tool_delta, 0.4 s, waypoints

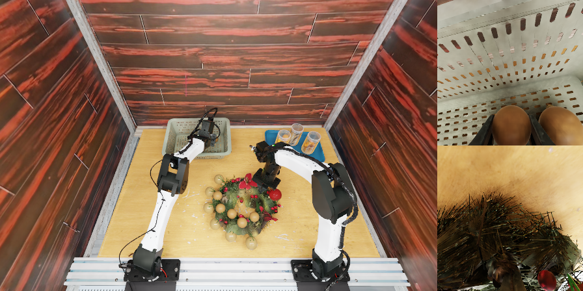R 182 825 421, -15 97 -18, 79 1 -61, 0. L -75 858 775, -1 67 74, 97 18 -15, 37. Camera 892, -1 77 64, 100 1 0

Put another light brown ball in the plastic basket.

R510502528497501500501 L503499500501501500494
